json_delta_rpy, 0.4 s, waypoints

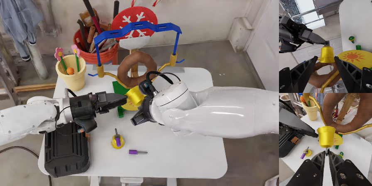R 423 -54 171, 50 25 -83, 57 -82 10, 5. L 448 12 181, 24 -97 0, 26 6 -96, 54. Camera 7 -15 868, 56 -3 -83, -1 -100 3

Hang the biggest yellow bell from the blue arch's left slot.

{"right": {"rotation": {"roll": 0.0, "pitch": 0.0, "yaw": -0.1}, "grip": 0.00}, "left": {"position": {"x": 2.6, "y": -39.8, "z": -4.0}, "rotation": {"roll": 0.2, "pitch": 0.6, "yaw": 0.9}, "grip": 0.64}}
